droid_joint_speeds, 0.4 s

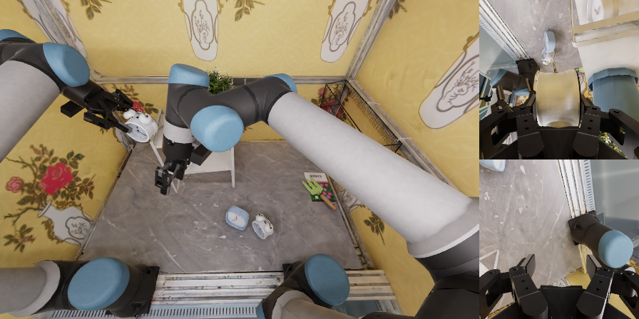R joints -147 -100 99 -87 -66 -218, 212 115 373, -26 31 -92, -90 27 34, 65. L joints -181 -100 93 -68 -139 -72, 369 247 464, -18 -75 -63, 98 -22 -2, 49. Camera -65 -63 799, 65 -2 -76, -2 -100 1

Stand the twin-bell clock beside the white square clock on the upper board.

[0.00, 0.00, 0.00, 0.00, 0.00, 0.00, 0.24, -0.06, 0.66, -0.13, -0.71, -0.39, -0.68, 0.90]
